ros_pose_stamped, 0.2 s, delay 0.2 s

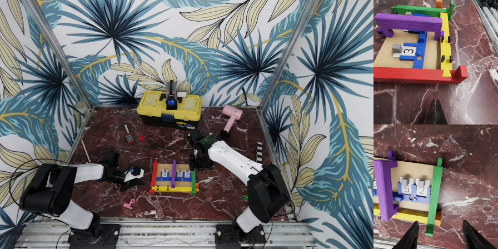R 255 -129 110, 9 10 -99, 12 -99 -9, 53. L 207 138 37, -2 -82 -58, -100 -2 6, 0. Camera -109 -63 898, 62 -1 -79, 0 -100 2
right_pose: {position: {x: 0.2545, y: -0.1289, z: 0.1100}, orientation: {x: -0.996, y: -0.060, z: -0.048, w: 0.046}}
right_gripper: {position: 0.0535}
left_pose: {position: {x: 0.2074, y: 0.1377, z: 0.0365}, orientation: {x: 0.642, y: -0.613, z: 0.310, w: 0.340}}
left_gripper: {position: 0.0000}

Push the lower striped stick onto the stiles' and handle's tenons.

right_pose: {position: {x: 0.2834, y: -0.1749, z: 0.1095}, orientation: {x: -0.983, y: -0.128, z: -0.101, w: 0.089}}
right_gripper: {position: 0.0539}
left_pose: {position: {x: 0.2138, y: 0.1308, z: 0.0613}, orientation: {x: 0.609, y: -0.615, z: 0.351, w: 0.357}}
